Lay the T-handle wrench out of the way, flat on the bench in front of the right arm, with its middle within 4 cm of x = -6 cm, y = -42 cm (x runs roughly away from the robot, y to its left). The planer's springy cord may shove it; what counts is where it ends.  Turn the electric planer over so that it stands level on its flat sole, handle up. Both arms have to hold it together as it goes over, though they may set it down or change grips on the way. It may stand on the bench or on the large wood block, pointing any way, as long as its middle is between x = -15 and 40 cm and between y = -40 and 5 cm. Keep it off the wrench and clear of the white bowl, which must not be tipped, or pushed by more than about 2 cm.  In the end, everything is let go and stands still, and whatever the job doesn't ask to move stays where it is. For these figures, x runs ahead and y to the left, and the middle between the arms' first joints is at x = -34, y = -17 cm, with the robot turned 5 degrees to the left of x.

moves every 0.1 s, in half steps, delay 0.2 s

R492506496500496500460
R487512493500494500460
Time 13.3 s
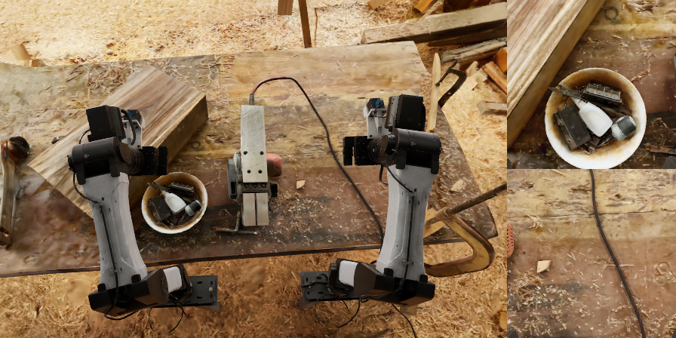C563 R563669347499587549600500502094 L428671343500589546600499501095

R465526482501484502460
R445534470504474502481
R449522475507474502490
R441518475510472502500
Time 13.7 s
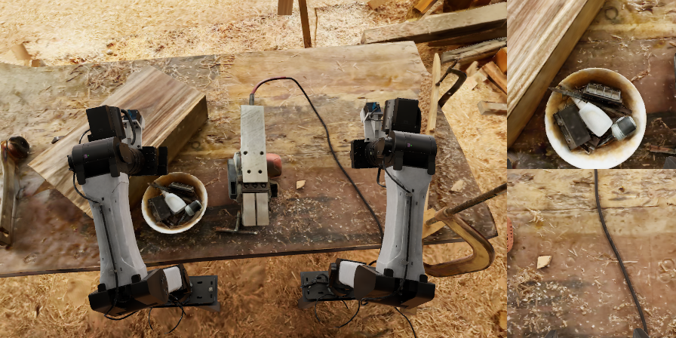C563 R561673345497588547600501505042 L428671343500589546600499501095

R435522480511470504500
R427532477508466504500
R423528475508466504500
R420522477511466504500
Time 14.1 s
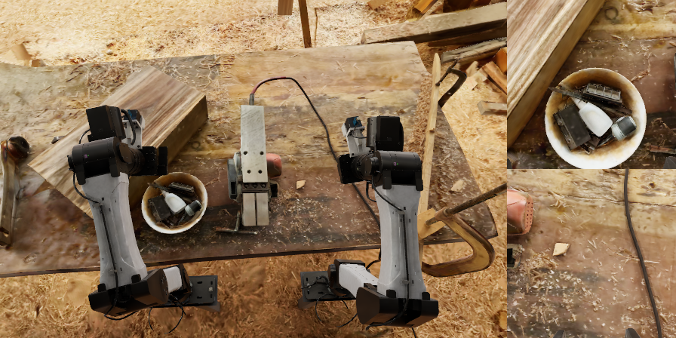C563 R552679340490588547598501519037 L428671343500589546600499501095

R419522476510466502500
R419518476508468504500
R420514477508472504500
R422514480508474504500
